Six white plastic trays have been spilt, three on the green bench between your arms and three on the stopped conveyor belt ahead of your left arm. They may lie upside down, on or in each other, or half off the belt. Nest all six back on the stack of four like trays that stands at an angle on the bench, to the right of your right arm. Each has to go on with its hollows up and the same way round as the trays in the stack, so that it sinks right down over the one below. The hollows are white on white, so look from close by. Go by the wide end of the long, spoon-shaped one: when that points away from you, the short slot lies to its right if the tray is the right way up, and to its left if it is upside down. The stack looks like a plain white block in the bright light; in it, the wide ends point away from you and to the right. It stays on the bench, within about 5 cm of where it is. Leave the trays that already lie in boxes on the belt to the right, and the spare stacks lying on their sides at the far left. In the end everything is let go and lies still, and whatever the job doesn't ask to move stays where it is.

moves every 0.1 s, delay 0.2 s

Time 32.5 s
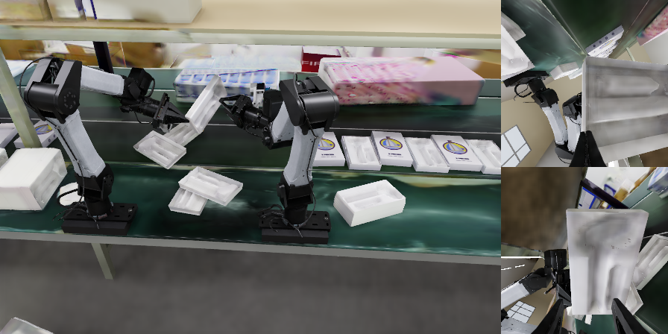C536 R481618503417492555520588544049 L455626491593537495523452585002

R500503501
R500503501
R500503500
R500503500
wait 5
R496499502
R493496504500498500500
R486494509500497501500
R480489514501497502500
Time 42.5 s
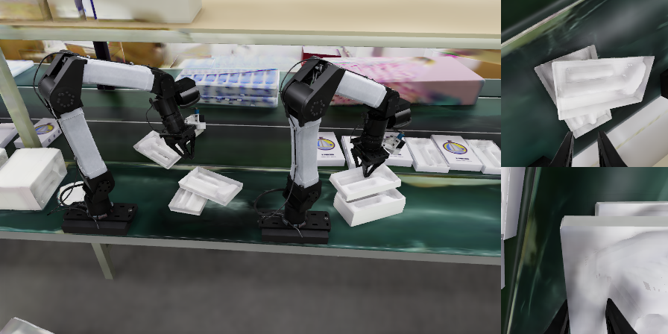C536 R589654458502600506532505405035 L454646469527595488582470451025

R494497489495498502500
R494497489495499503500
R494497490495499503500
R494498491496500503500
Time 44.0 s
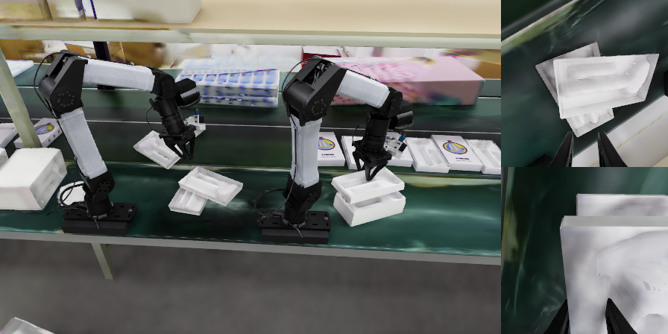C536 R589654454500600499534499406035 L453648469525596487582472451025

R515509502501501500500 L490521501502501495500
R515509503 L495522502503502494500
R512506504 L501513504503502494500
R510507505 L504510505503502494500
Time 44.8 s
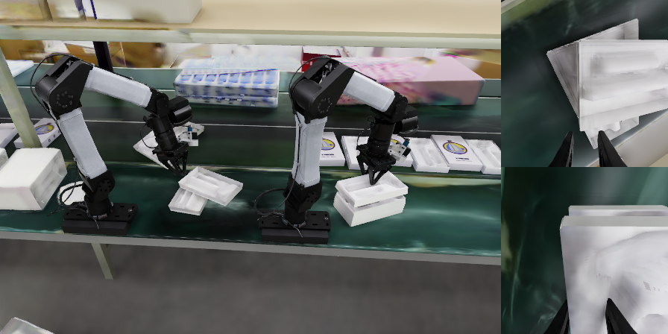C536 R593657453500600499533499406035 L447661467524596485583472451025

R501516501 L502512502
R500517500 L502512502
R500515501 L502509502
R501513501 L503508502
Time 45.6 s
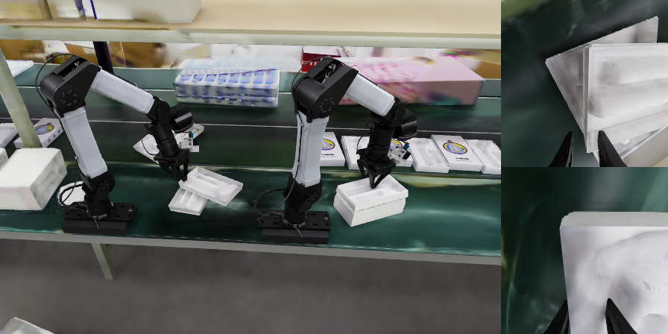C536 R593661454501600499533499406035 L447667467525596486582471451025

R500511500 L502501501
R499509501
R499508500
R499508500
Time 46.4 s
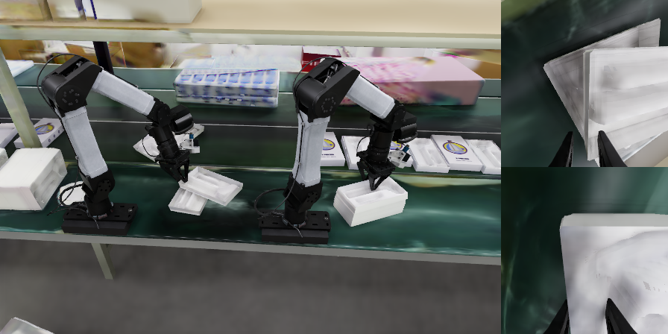C536 R594663454501600499533499406035 L448667467526595486582470450025

hold
hold
hold
hold
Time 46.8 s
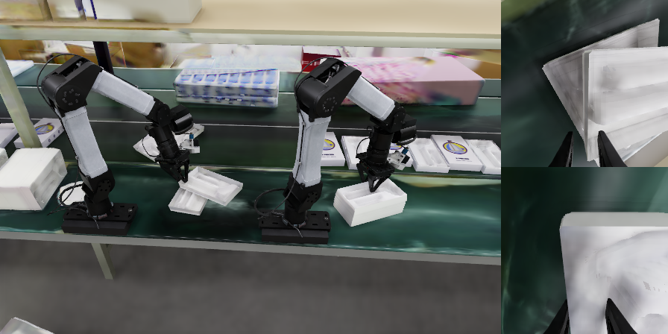C536 R594665454500600499533499406035 L448667467527595486581470450025

R499500500500500500514 L499501500500499500495
R499500500500500500512 L499501500500500500495
R498486501500500501507 L500500500500500500491
R498472501 L501499500501500500491
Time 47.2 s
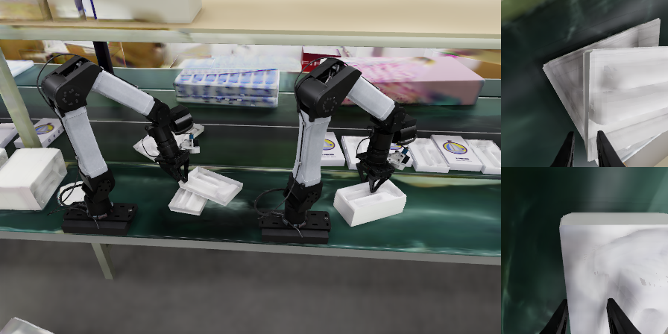C536 R594665454500600499533499406043 L447668467527595486581470450022

R476463512502503508500 L501499500501500500492
R455458523504505515500 L501499500500500500494
R429463531504508524500 L501499500500500500495
R413468534504511531500 L501499500500500500495
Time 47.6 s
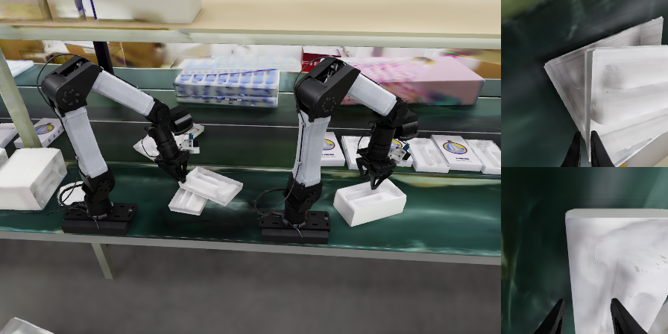C536 R590658456495600500532502405047 L447668467527595486581470450008

R406471533501515536500 L500487500500500500495
R405469532499517538500 L500474501
R406465532497518539500 L506462503504506495500
R407461531494518539500 L514454507508512489500
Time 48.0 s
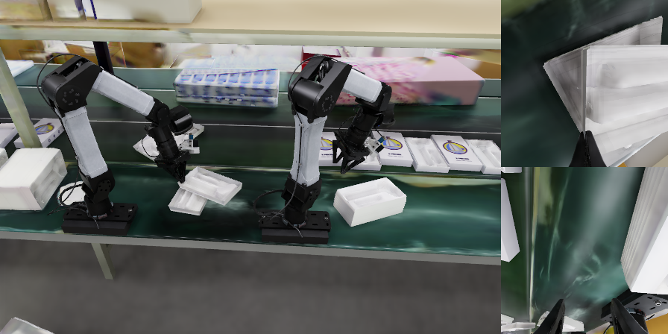C536 R564652467465594503525513404047 L447666467526595485582470451002

R407459530491518541500 L521458509514522482506
R407457529488517542500 L527465509517530477500
R414456527485516542500 L532469511522535475500
R420456525483515541500 L537468515526537472500
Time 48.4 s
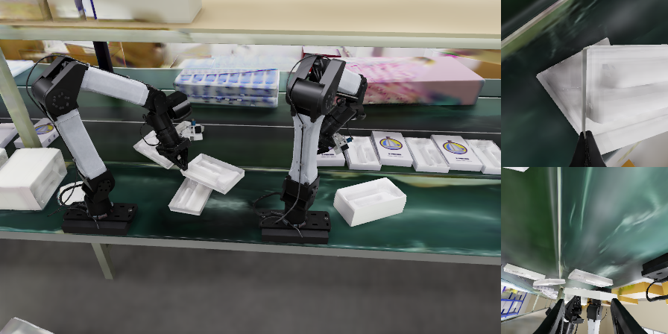C536 R540644476439579504513515402047 L451656470535593490572467439002

R438461519484513534500 L539465518530537470500
R452465515486511528500 L540463519533538469500
R471473509489509519500 L539462519536537469500
R484480505492507512500 L538462518538536470500
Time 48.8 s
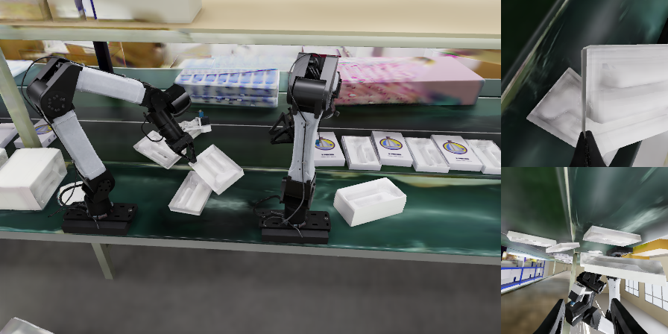C536 R515634484415553502501505400047 L460650474554584494534472410002

R492486502494505508500 L537461517540535471500
R494489500495503505500 L535460516541534472500
R495491499495502504500 L533459515543533472500
R495491499495501504500 L532459514544531473500
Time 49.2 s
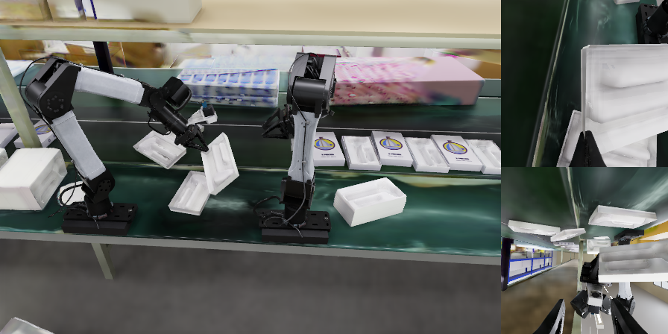C536 R512631485412546504496501400047 L469643479570571498502496400002

R496492499496501503500 L530459513545530474500
R497494499498501502500 L529460513546528474500
R499496500 L528461513548526475500
R500498500 L527461513549525476500
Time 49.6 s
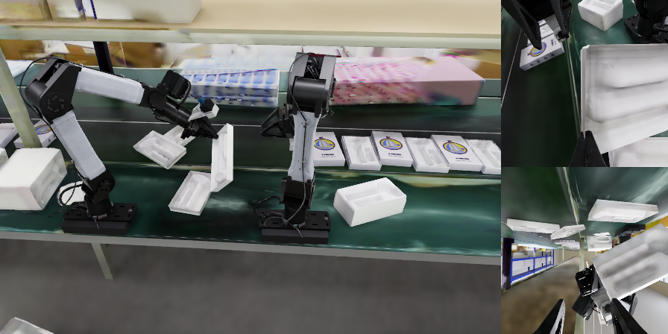C536 R511629485410544504495497400047 L479632484586552500475542413002

L525460512550523476500
L523459512551521476500
L521458511550518476500
L519457510549516477500
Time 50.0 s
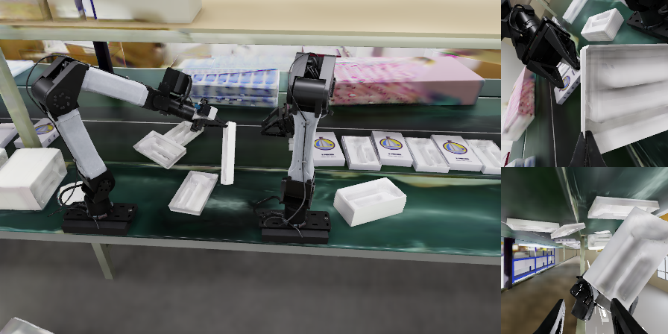C536 R511629485410543504494497400047 L487624488594535499470579447002

L516462508542513480500
L512466507535510483500
L508472506524507488500
L505476505516504491500
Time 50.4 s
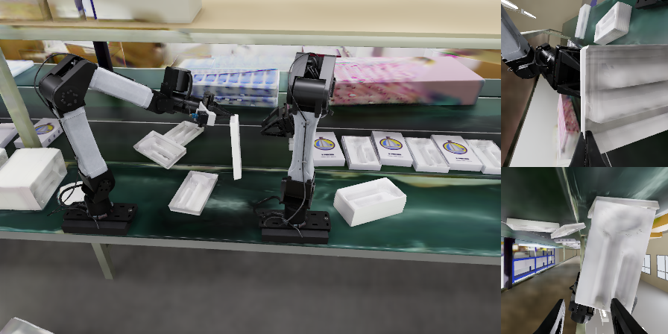C536 R511629485410543504494497400047 L492617490598521496479596484002

L504480504510502493500
L503484504507501495500
L503486504505501495500
L502487504504501496500
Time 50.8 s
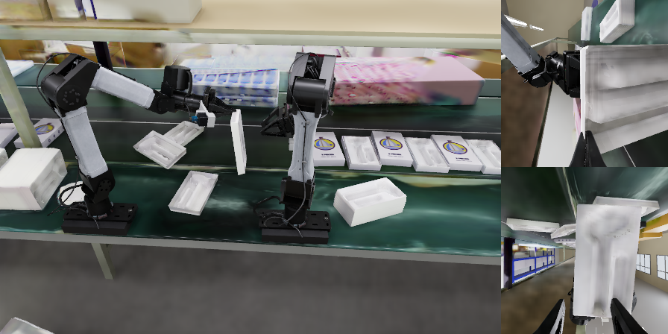C536 R511629485410543504494497400047 L492614490598517495482598495002

L502488503504501496500
L501492502502500498500
L501496501
hold
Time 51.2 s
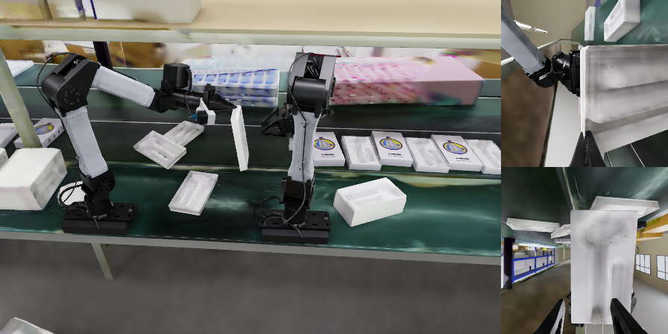C536 R511629485410543504494497400047 L493611491599514495486599499002

hold
hold
hold
R496505502500500501500
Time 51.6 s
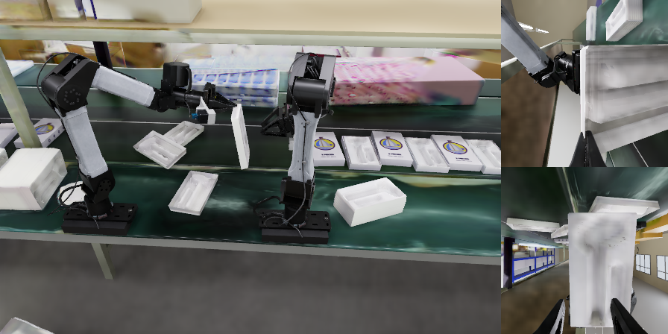C536 R511629485410543504494497400047 L493611491599514495486599499002

R493510504
R485514506500500502500
R479517506499500504500
R482514505498501504500
R483509505499502503500
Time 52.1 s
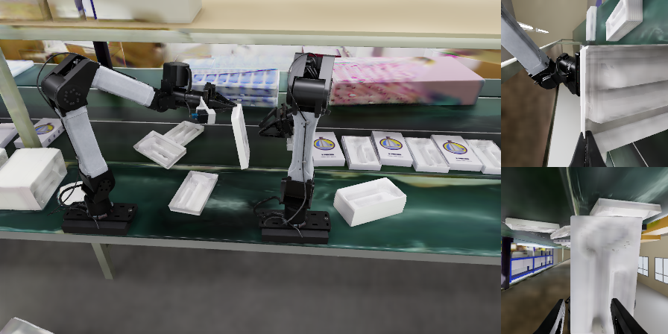C536 R509631486410544503496499400047 L493611491599514495486599499002

R484507505499503503500
R486505503499502503500
R488504503499503503500
R489504504499503502500
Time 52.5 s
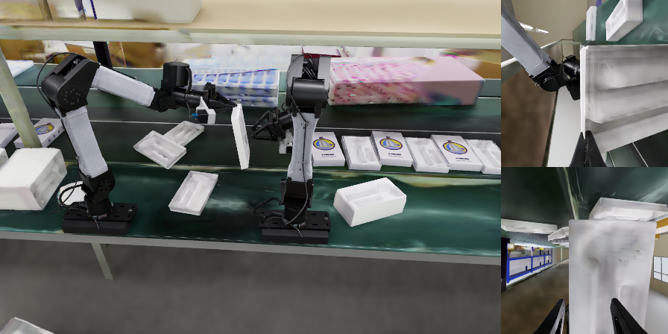C536 R503633486410543502497498400047 L493611491599514495486599499002

R491504501499502502500
R491503501499501502500
R491504501498501503500
R491505500498501503500
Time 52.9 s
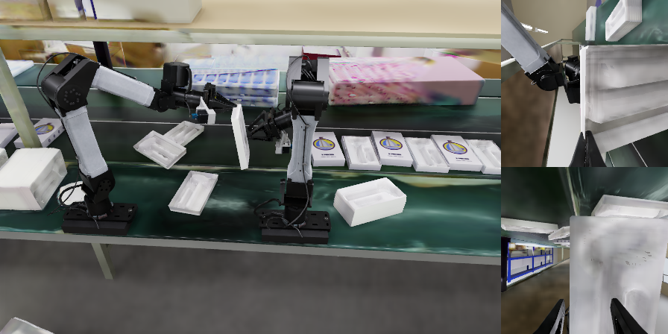C536 R501634487410543504496499400047 L493611491599514495486599499002

R490504500498501503500
R490503500
R491503500
R494503500
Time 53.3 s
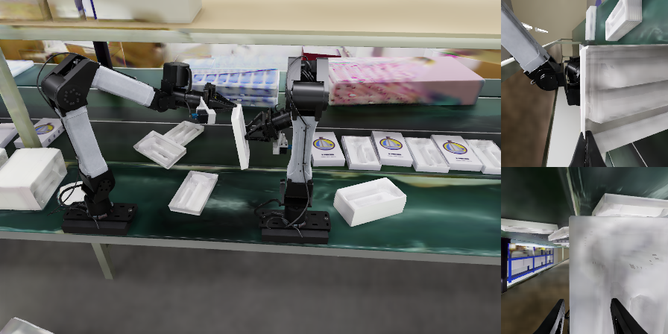C536 R498634488410543503495498400047 L493611491599514495486599499002

R496503500
R497503499
R497503498
R498502498499500502495
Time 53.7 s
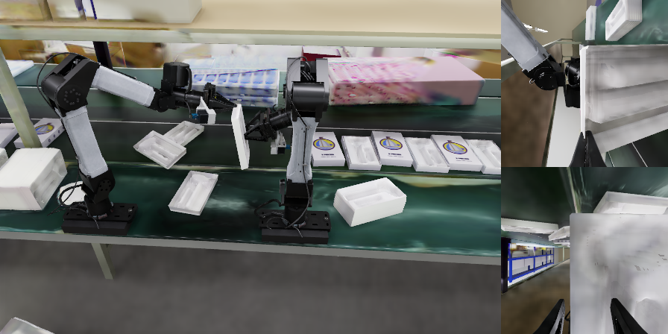C536 R497635488409542504495498400047 L493611491599514495486599499002

R498500499500500501495
R499500500500500500491
R499500500500500500491
R500500500500500500491
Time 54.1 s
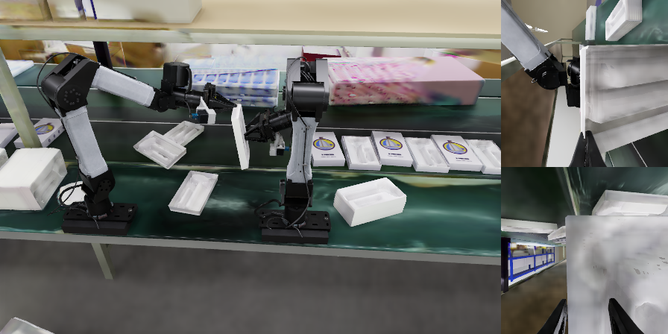C536 R497635488409541504495497400041 L493611491599514495486599498002

R500500499500500500491
R500500498500500500491
R500500498500500500495
R500500499500500500495
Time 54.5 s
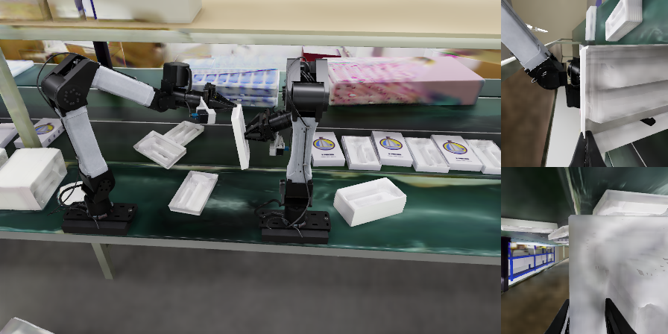C536 R496635488409541504494498400034 L493611491599514495486599498002

R500500499499500500495
R500500499500500500506
hold
hold
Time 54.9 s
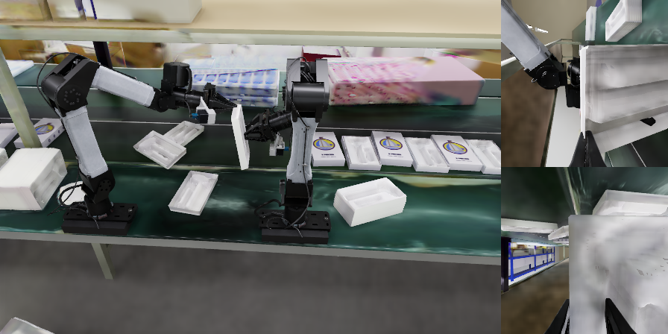C536 R496635488409541504494497400034 L493611491599514495486599498002

L500500501501500499524
L500500501501500499524
L500500500501500500514
hold
hold
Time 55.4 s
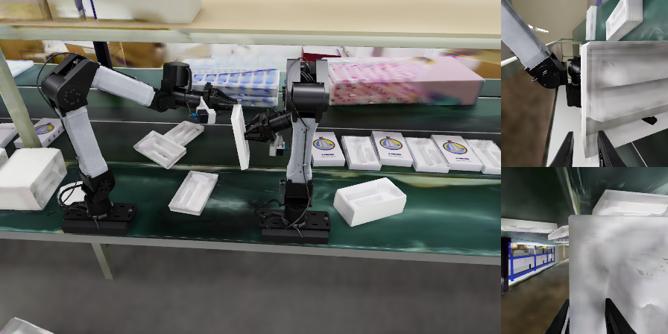C536 R496635487409541504494497400034 L493611491599514495486599498025

hold
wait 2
R510500500501500498500 L486504499498500501500
R520500500502500496500 L473507500497500501500
R539505497509500485500 L467518489486495508500
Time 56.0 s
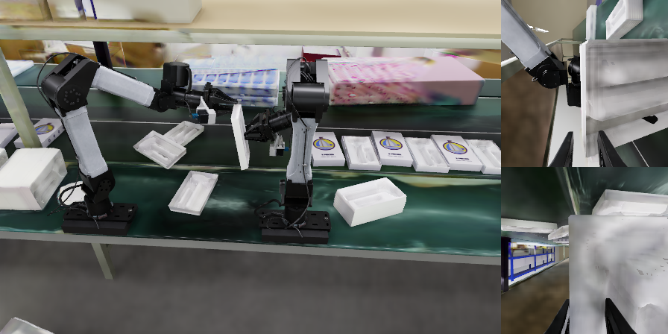C536 R496635487409541504495497400034 L493611491599514495486599499025

R554510497515500474500 L469526476475491513500
R569516488518497463500 L476532464466485519500
R577517482520494455500 L480540462460480523500
R585516479518491451500 L478548463458474527500
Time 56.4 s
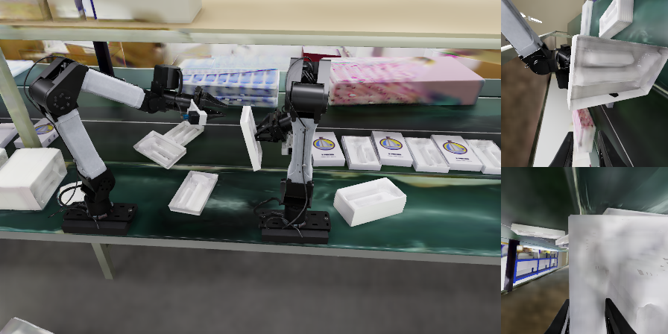C536 R510637487417554513491509401034 L484615487598522501479596483025

R588516477515488448500 L473555465458470530500
R591513477511485447500 L466559464460466533500
R593510476508483446500 L460561463463463535500
R594507470503483447500 L450562461468460537500
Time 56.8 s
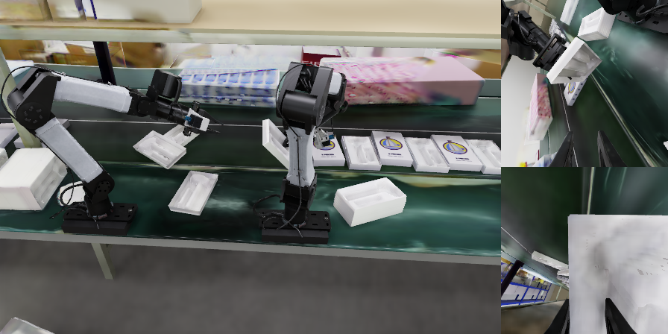C536 R535641481447581524503530405034 L480625474588546508465576446025

R595506465499484448500 L442563459473458538500
R593509458494488452500 L436561462481459538500
R590513453491491456500 L433557465487461537500
R580519450487494463500 L439546477494467531500
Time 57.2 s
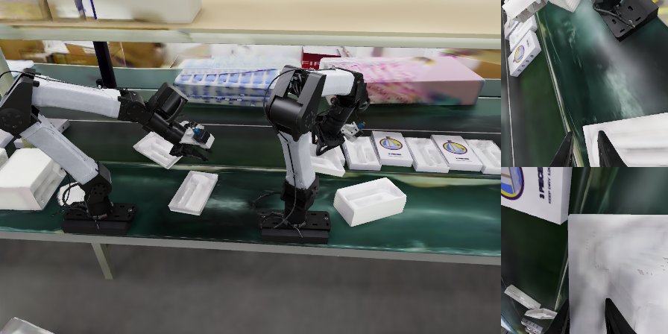C536 R561644472485596524526527407034 L470640456564576513464545418025

R572520451486496468500 L447535487498472524500
R559515461488497473500 L462524499501479516500
R550509470490498477500 L474515505501485510500
R537501483493497483500 L483510506501491506500
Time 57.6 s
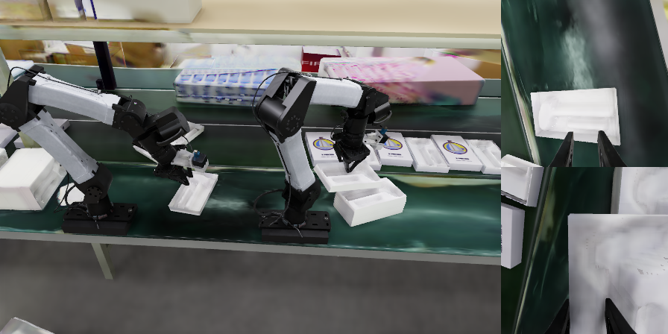C536 R578652456509599514531510406034 L457650447539590520474532409025

R528497491496498487500 L488508504501494504500
R521496495497499490500 L490507503501496503500
R518497496497500492500 L491507503501497503500
R516497496497501492500 L492506502500498503500
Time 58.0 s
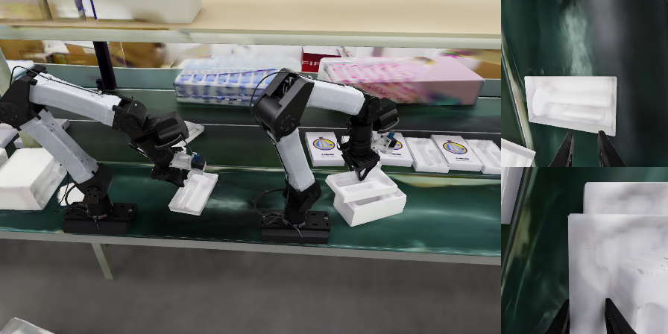C536 R584653453517598511535505406034 L454651448535591523479532408025

R515497496497501493500 L495503501
R513498497498501494500 L498501500
R509498498499501496500
R505499499
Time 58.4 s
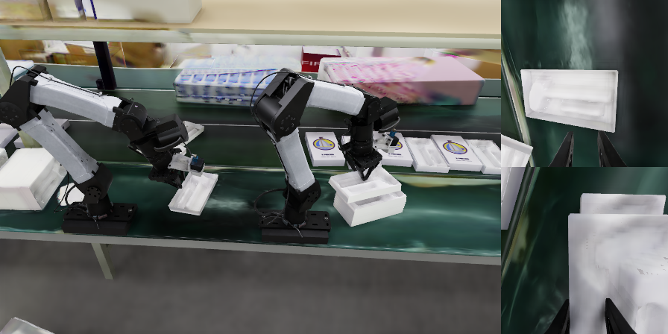C536 R587652452522597510535501406034 L452652448533591524479532407025

hold
hold
hold
hold
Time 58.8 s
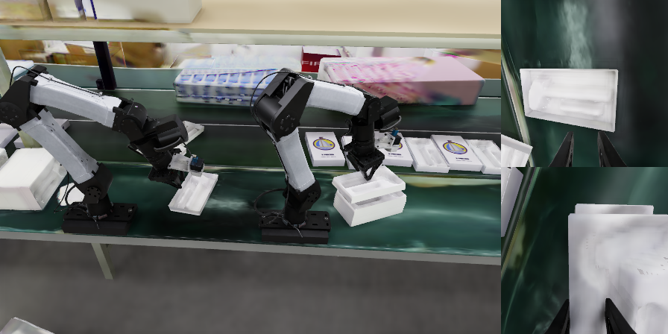C536 R588652452524597509535500406034 L452652448533591524479532407025

R502501501 L507503493
R506502503501501500500 L514507486501500500500
R510504504 L520514481
R513505505502501500500 L526517479
R512506506 L527518483501498495500
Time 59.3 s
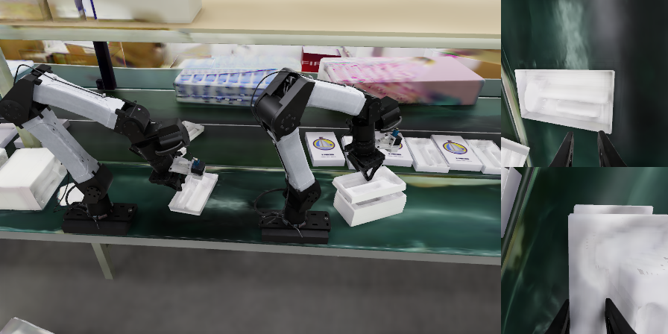C536 R589653452524597509534500406034 L454655445529593524477531408025

R511506506503500498500 L525519486501497494500
R508503507503499498500 L519513492501497494500
R505506505 L514512496500498495500
R502509504 L512512498500498496500
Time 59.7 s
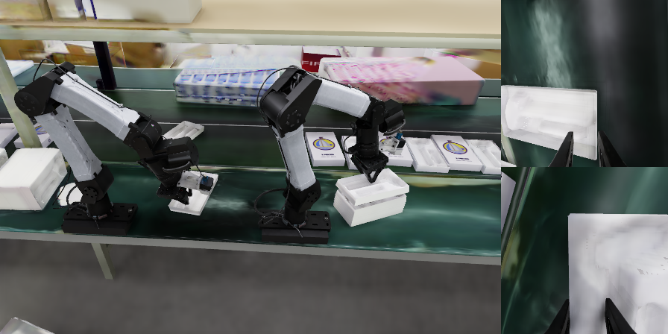C536 R592655452525596509533500406034 L458661440529592525477532408025

R500513503 L509514498500499497500
R500513503 L507514498
R500512503 L507511498500500497500
R500511503 L507509498500500497500
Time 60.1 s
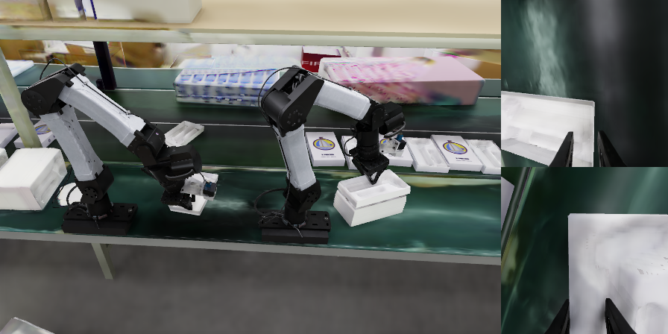C536 R593657453526596509533500406034 L460667440530592526479532408025

R500509503 L507507498
R500508503 L506507498
R500508503 L506508498
R500508503 L505508498
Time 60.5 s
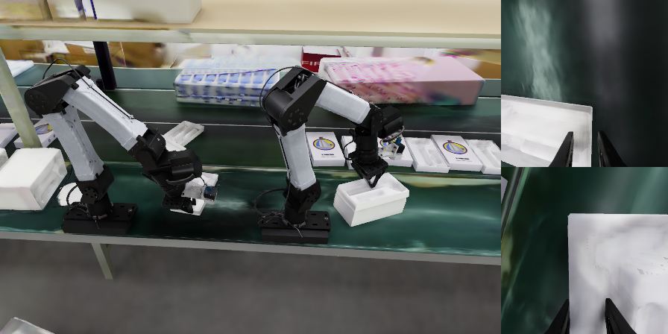C536 R593660453526596509533500406034 L460669440531592525480532408025

R499508502 L504506498
R499507502 L505502498
R499506502 L505501498
R499505502 L504501498
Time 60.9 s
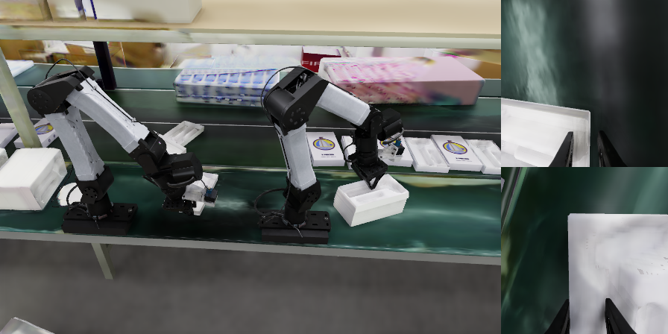C536 R593662453526596510534500406034 L460671440531592525480532408025

R498504502 L503501498
R498503502 L503500499
R498503502 L502500499
R498503502
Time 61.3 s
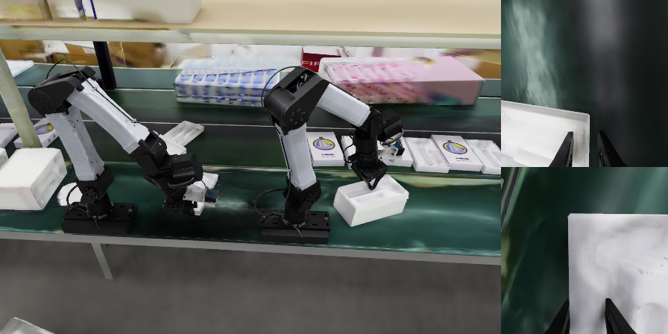C536 R593662453526596510534500406034 L461671440532591525480533408025

R498503502
R498502501
hold
hold
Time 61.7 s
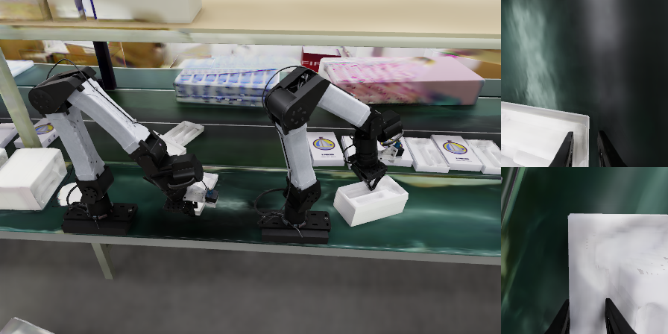C536 R593663453525596510534501406034 L461671439532591526480533408025

hold
hold
R500500500500500500514 L500500500500501500495
R500500500500500500513 L500500500500501500495
R499486501500500501508 L500500500500501500491
